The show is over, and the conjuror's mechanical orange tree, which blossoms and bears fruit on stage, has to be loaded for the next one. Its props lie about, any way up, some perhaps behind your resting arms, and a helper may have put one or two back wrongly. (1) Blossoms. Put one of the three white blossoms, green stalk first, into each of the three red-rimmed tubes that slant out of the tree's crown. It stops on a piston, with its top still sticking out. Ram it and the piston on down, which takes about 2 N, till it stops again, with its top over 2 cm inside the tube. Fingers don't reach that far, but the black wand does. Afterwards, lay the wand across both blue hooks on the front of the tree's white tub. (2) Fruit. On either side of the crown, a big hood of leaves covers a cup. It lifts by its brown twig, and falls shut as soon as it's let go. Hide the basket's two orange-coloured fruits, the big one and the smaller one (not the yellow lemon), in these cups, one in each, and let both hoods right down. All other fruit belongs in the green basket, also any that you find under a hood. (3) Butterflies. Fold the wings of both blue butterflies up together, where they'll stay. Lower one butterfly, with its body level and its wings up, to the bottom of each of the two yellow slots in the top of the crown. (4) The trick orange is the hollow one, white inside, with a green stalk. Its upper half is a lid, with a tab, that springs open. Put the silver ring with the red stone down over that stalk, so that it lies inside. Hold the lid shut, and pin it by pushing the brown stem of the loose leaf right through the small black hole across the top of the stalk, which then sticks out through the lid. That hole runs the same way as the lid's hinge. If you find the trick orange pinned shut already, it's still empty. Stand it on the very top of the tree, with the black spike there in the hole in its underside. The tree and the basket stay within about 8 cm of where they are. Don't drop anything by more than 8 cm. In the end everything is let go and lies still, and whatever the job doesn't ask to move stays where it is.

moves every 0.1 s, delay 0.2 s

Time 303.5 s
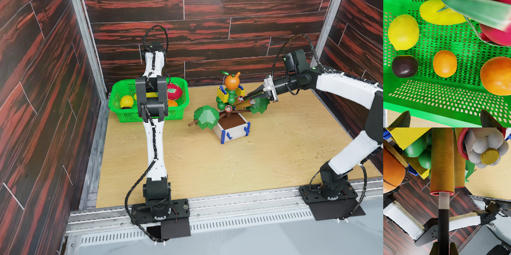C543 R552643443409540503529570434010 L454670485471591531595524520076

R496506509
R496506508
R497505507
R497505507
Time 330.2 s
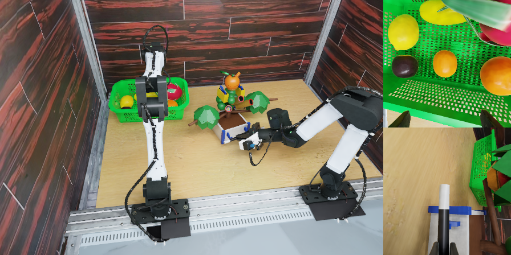C543 R548693438419547535474417549010 L454670485471591531595524520076

R500499503
R500498503
R500498503
R500498503
R500498503
R500498503
R500498503
R500498503
R500498503
R500498503
R500498502
R499498502
R499498501
R501491499
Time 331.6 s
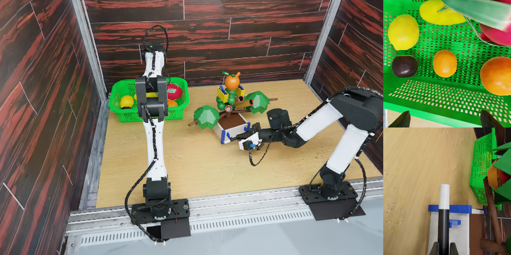C543 R548693438419547536474417549010 L454670485471591531595524520076

R502483496
R500477501503503502491
R497476506505505503491
R495488509504504502491
R494494510503503501491
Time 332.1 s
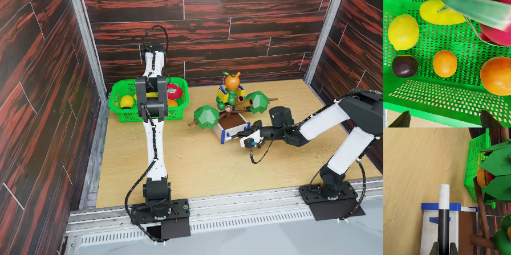C543 R549688438419544539477415547010 L454670485471591531595524520076

R493494511502502502491
R491494513502501502491
R491492513503500503491
R491492514503500503491
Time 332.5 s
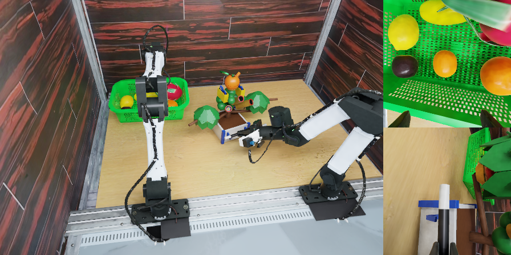C543 R549689440421545541476415548010 L454670485471591531595524520076

R492491511503500503491
R493490509503500503491
R494489507503499504491
R494489506503499503491
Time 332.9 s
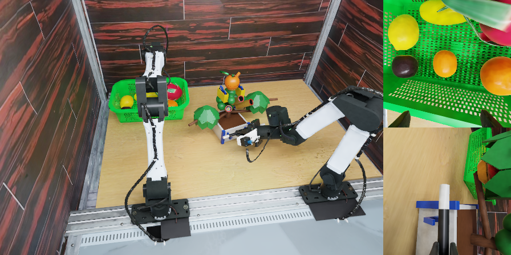C543 R547690441421545541476415548010 L454670485471591531595524520076

R494490506503499503491
R494490505503499503491
R494491505503499503491
R494491505503499503491
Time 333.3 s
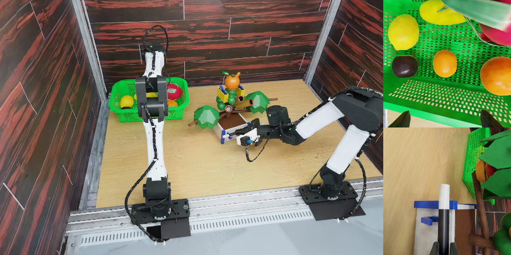C543 R547690442421545542477415547010 L454670485471591531595524520076

R495491505503499503491
R495491505502499503491
R495491504502499503491
R495491504502499502491
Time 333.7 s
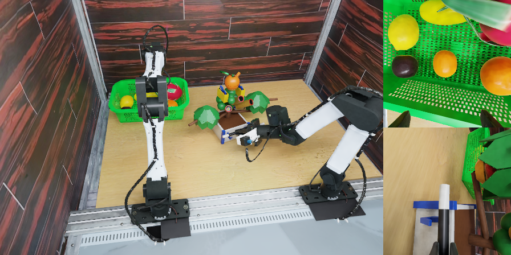C543 R547689442421544542477415547010 L454670485471591531595524520076

R495491504502499502491
R495491504502499503491
R495491504502499502491
R495491504502499502491
R495491504502499502491
R495491504502499502491
R495491504502499502491
R496493503502499502491
R498496501
hold
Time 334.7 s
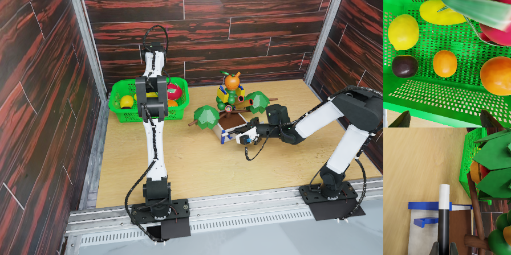C543 R546688443420543542478414546010 L454670485471591531595524520076

hold
R499504500
R499510501
R500510500
R501511500
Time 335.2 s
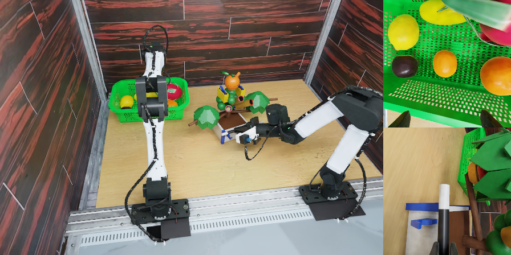C543 R546688443420542542479414546010 L454670485471591531595524520076

R501509499
R502512498
R503512496
R503511496
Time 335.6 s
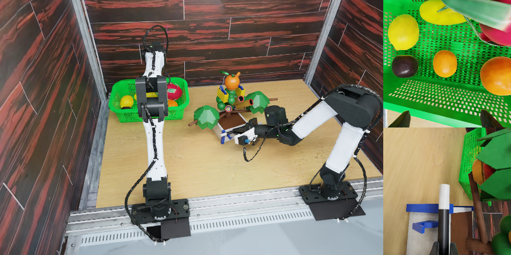C543 R545691444420542542479413545010 L454670485471591531595524520076

R503511496
R503513496
R504514496
R504511496
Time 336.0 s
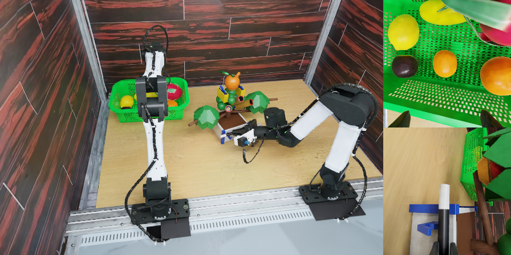C543 R545693444419541543479413545010 L454670485471591531595524520076

R504507496
R504507496
R505508496
R505508497
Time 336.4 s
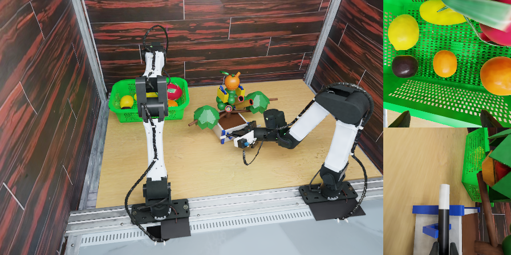C543 R545694444419541542480413545010 L454670485471591531595524520076

R505508496
R505508496
R505508496
R505508496
R505508496
R505508496
R504507497
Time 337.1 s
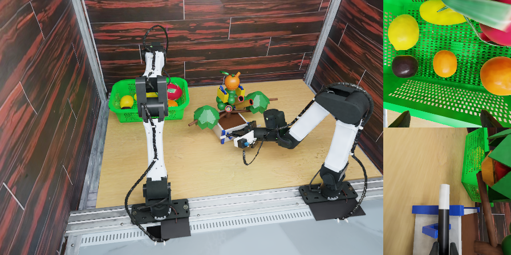C543 R545694444419540542480413545010 L454670485471591531595524520076

R502504499
R502503499
R502503500
R502503500
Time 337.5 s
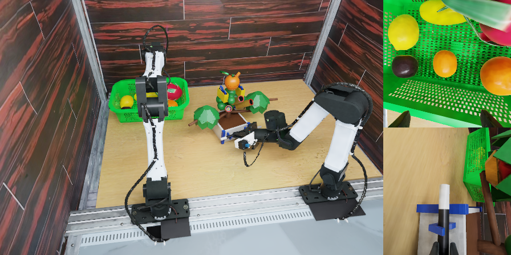C543 R545695443419541542479413545010 L454670485471591531595524520076

R502503499
R502503499
R501503499
R501503499
R502503500
R502503499
R501503499
R501503500499500499515 L493512502501505494500
R501503499499500499515 L486524505502509488500
R513495494498501499512 L480532508503513483500
R524486489497501500500 L479528513507515480500
R523485490 L491516516509514485500
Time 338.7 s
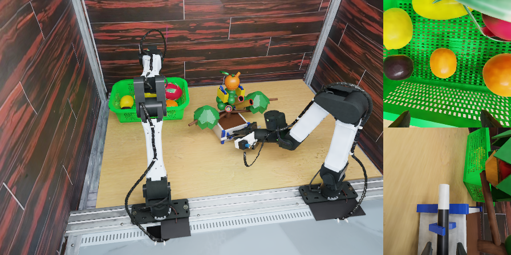C543 R546695443419541542479413545024 L450678483480594529597516517076

R521484491491502504516 L496523517508516484500
R521494491483503505516 L496531517507518482500
R524500490475504506509 L499528514505515485500
R522499490472505508500 L499522509503510490500
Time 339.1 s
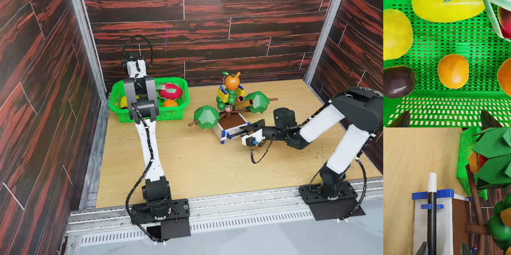C543 R554689442419539544485414548039 L444682486497593537600501506076

R520500490470505509500 L505509507503507494500
R520503488469505510500 L508501508504506496500
R520504488468505510500 L509502507503505497500
R519503487468505511500 L507502506502504498500
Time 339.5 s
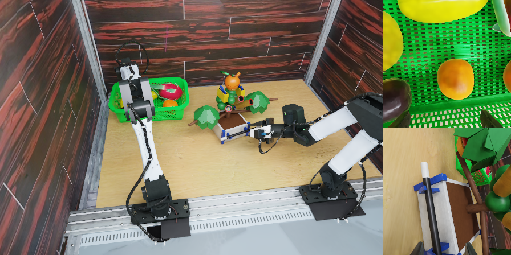C543 R562686443419541543497425566040 L441687487505592538600494502076

R517501489469505511500 L507502505502503498500
R517500489469505511500 L507503505502503498500
R516500490468504511500 L507503505502503498500
R515499491468504512500 L507503504501503498500
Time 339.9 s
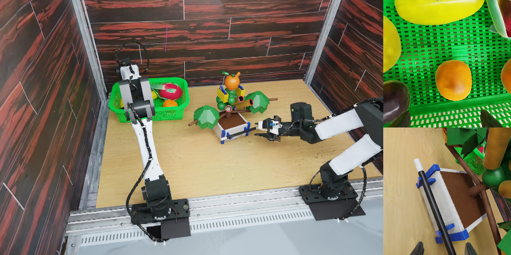C543 R568686443418542539511444582040 L441687487505592538600494501076

R512496494469504512500 L507503504501503497500
R510492497471504513500 L507503504501503497500
R509488499472505513500 L506503504501503497500
R510489500471505513500 L506503503501503498500
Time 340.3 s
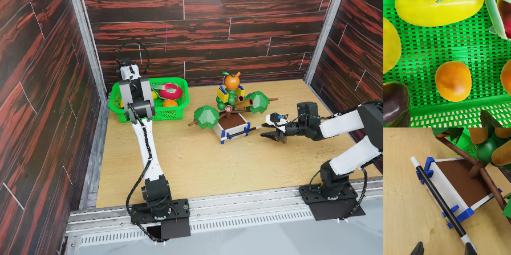C543 R574686443417544535523469592040 L441687487506592539600494501076

R510490500470505513500 L506503503501503498500
R510491501470505514500 L506503503501503498500
R509493500469504514500 L506503503501503498500
R508493500469504514500 L506503503501503498500
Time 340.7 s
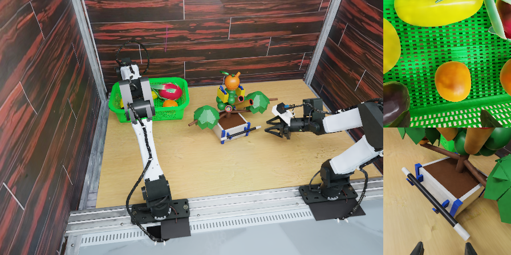C543 R579683446415542533534493594040 L441687487506592539600494501076

R508491501469504514500 L505503503501502498500
R508490501470505514500 L504504503
R509491501469505514500 L503504502
R509491500469505514500 L502504501
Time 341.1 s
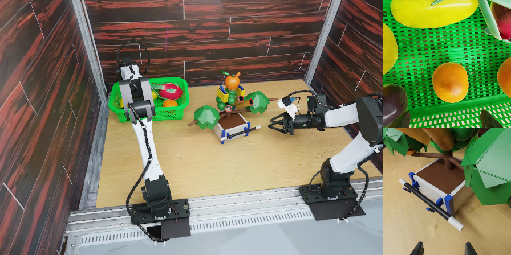C543 R583682449413540530541520589040 L442687488507592540600492499076

R509491501469505514500 L501505500
R508490501469505515500 L501505500
R508490501469505515500 L501505500
R507490502469505515500 L501505500
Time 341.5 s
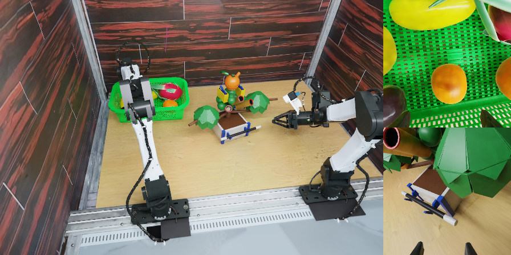C543 R587680452412538529545545577040 L442687488508591540600492499076

R507489504470505515500 L501505500
R506489504470505516500 L501505500
R506488505470506516500 L501505500
R506488506470506516500 L501505500
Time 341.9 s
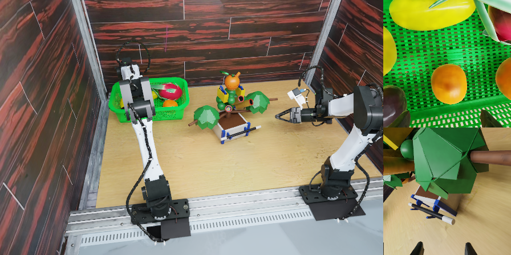C543 R591679456410535528544567559040 L442687488508591540600492499076

R505487509470506516500 L501505500
R505487511470506516500 L501505500
R504487511470506516500 L501505500
R504487512470506516500 L501504500
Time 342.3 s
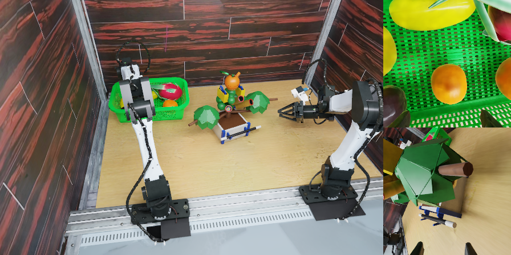C543 R594677461409531528540584537040 L442687488508591540600492498076

R503487514470506516500 L500503499
R503487515470506516500 L500502499
R501488509477504513500
R501488508480504512500
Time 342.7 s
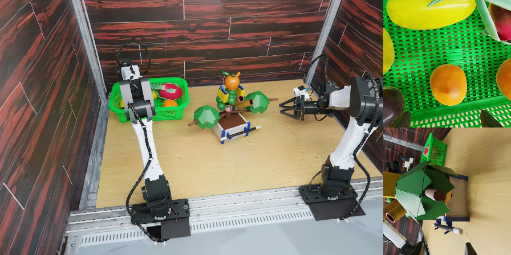C543 R596675467408528529532594511040 L442688488508591540600492498076

R501487508482503511500
R502487511483503511500
R501488508487502509500
R500489505489501508500
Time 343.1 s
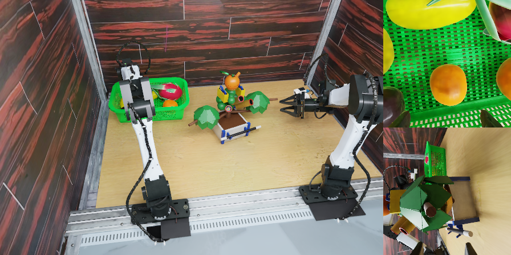C543 R597674471408526530525597492040 L443688488508592539600492498076

R500490505489501508500
R501489507489501508500
R501489508489501508500
R501489507489501508500
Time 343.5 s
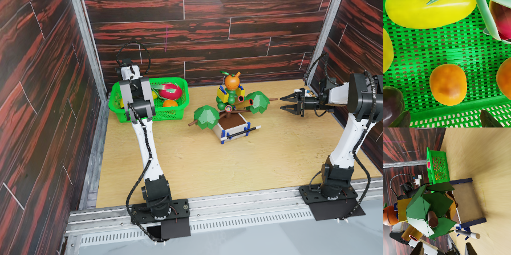C543 R597673473408525531520596482040 L443688488508592539600492498076

R500490504492500507500
R499491501494499505500
R499491500496499504500
R499491499498498504500
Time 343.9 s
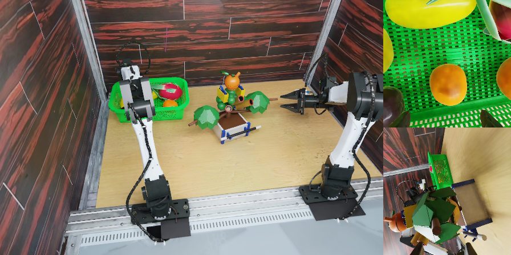C543 R598673475408523531515595474040 L443688488508592539600492498076

R499493498498498504500
R499493498498498503500
R498493498498498503500
R498493498498498503500
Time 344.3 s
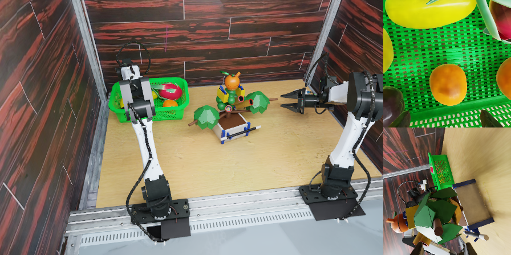C543 R598672475408523531515595473040 L443688488508592539600492498076

R498493498498498503500
R498493498499498503500
R498493498499498503500
R498493498499498503500
R498494498499498503500
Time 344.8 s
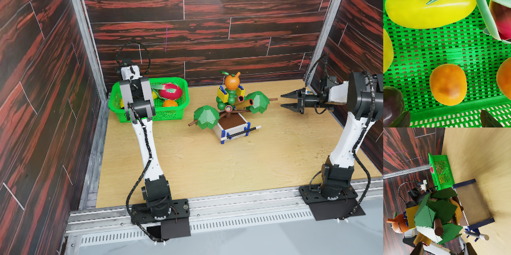C543 R598672475408523532514595473040 L443688488508592539600492498076

R498494497499498503500
R498494497499497503500
R498495496498497503500
R498495496498497503500
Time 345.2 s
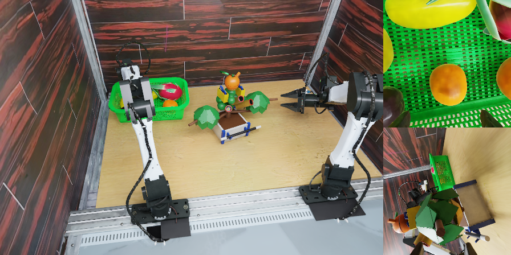C543 R598672476408523532514595473040 L443688488508592539600492498076

R498495496498498502500
R498494497499498502500
R498494497499498502500
R486497501499497503500 L501508504
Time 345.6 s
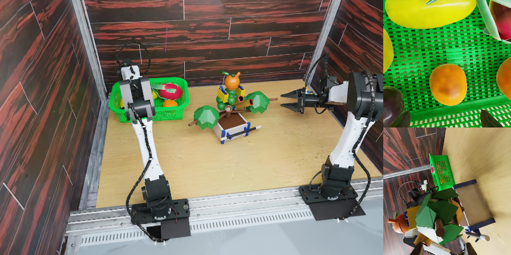C543 R598672476408523532514595473040 L443688488508592539600492498076

R477499505499498503500 L503514507
R476501505498498502500 L503516507
R475504504497499502500 L504522508
R480504506 L504523508
R482504506 L503521509
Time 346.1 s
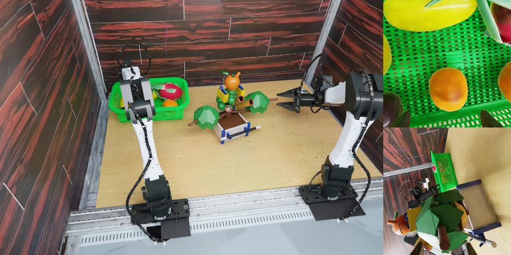C543 R592671477407521530513596474040 L443691490508591540600492497076

R487503504 L502516507
R493502502 L502513506
R496502500 L501511506
R497503499 L501513505
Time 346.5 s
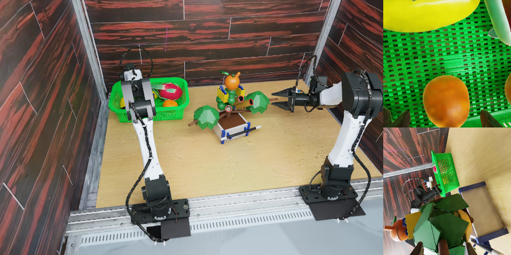C543 R589672479407520531512596474040 L444695492509591540600492497076

R496504498 L501515505
R496504497 L502515505
R496504497 L502514505
R496504497 L501511504
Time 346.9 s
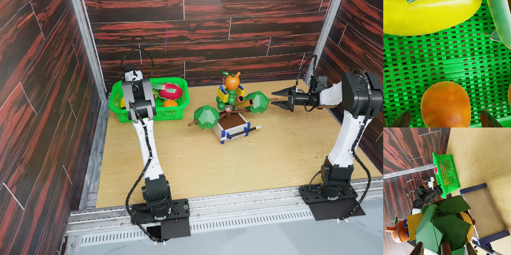C543 R589672479407520531512596474040 L445698493509591540600492497076

R496504497 L500508503
R496504497 L499506502
R497504497 L499505502
R498504497 L499505501
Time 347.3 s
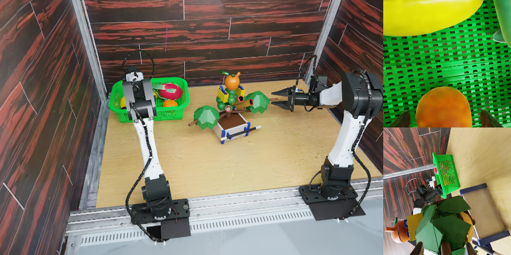C543 R588672479407520531512596474040 L445699493509591540600491496076

R499503498 L499505501
R499503498 L499505501
R499503498 L499505501
R499503498 L499505501
R499503498 L499505501
R499503498 L499505501
R499503498 L499505501
R500503499 L499505501
R500502499 L499505501
R500502499 L499505501
L499504501
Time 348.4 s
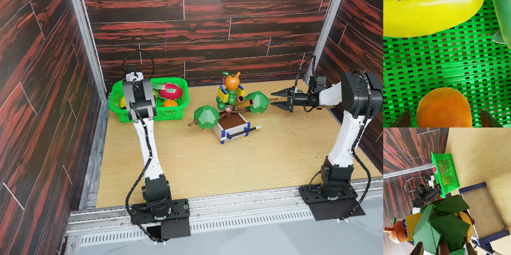C543 R588672479407520531512596473040 L445699494509591540600491497076

L499502501
L499499501
L498497502
L498497501
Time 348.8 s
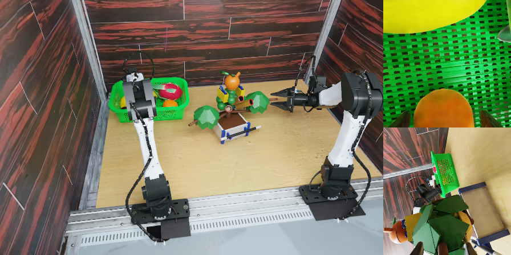C543 R588672479407520531512595473040 L445701493509592539600491498076

L498498501
L498498501
L498497501
L498497501
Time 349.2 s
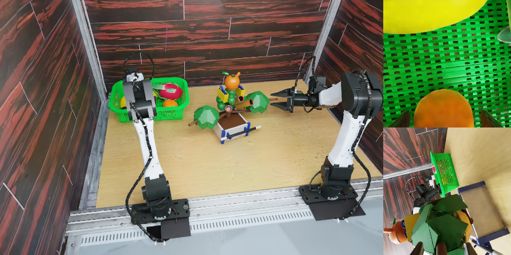C543 R588673479407521530512595472040 L445701493509592539600491498076

L498497501
L498498501
L498498501500500501465
L498498501500500501465
L498497501500500501481
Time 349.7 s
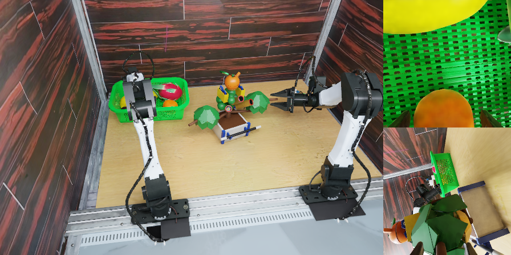C543 R588673479407521530512595471040 L445701493509592539600491498060

L498497501500500501488
L498497501500500501489
L499497501500500501489
L499498500
L499498500
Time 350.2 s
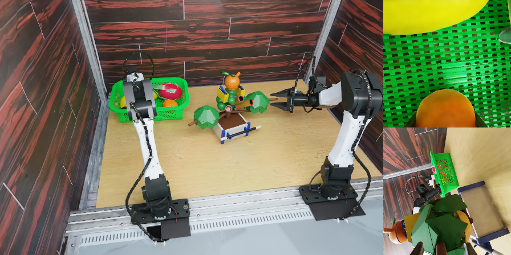C543 R588673479407521530512595471040 L445701494509592539600491498053

L500498500
L500498500
L500498500
L500498500
L499498500
L499498499
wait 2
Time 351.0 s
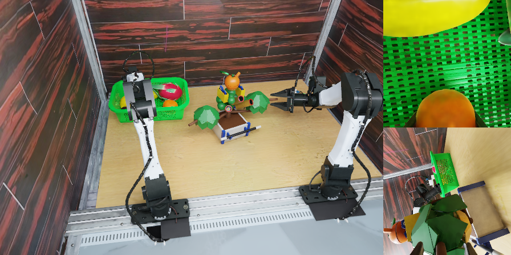C543 R588673479407521530512595471040 L445701494508592540600492498053

hold
hold
hold
hold
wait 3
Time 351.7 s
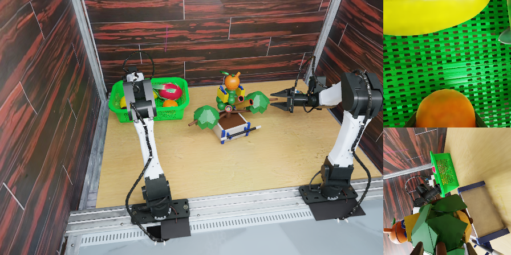C543 R588673479407521530512595471040 L445701494508592539600492498053

hold
R500499500501499500473 L500489499
R500499500501499500473 L499480497
R500494500495500498486 L499471496
R500488500490500496500 L498464495
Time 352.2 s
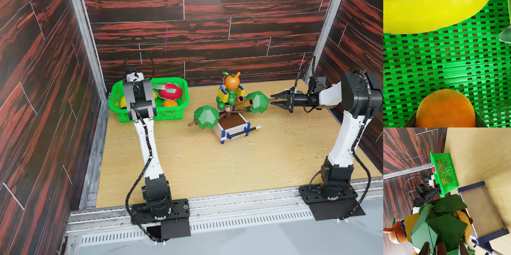C543 R588673479407521530512595472014 L445700493508592538600492498053

R500488500490500496500 L499454494
R500491498494500497500 L499444493
R500494496497500498500 L498445493503501500490
R500494497 L498441491503501500490
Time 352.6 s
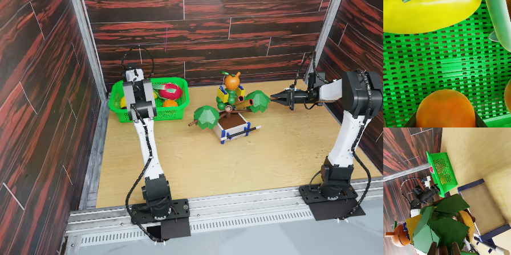C543 R588672480407526528515592464014 L445694493509593536600491498053

R500491498 L498441489
R500489500 L498445489
R500489500 L513455491505502499490
R500488500503500499500 L528471491506504498490
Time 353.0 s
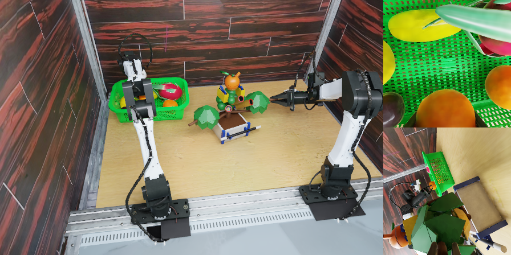C543 R588673479408527527516591461014 L444676493507591541600493499053

R500488500503500499500 L540476493508505497490
R500488500 L534471503512505497490
R500488501 L535461511517505497490
R500488501 L534459513518504497490
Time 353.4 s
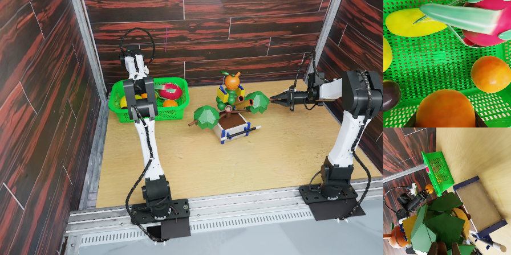C543 R588673478408527527516591462014 L452673489510591540599491495052

R500488501 L538460511518504497490
R500488501 L530465510516503497490
R500488501 L534464510517504496490
R500489501 L535463510518503496490
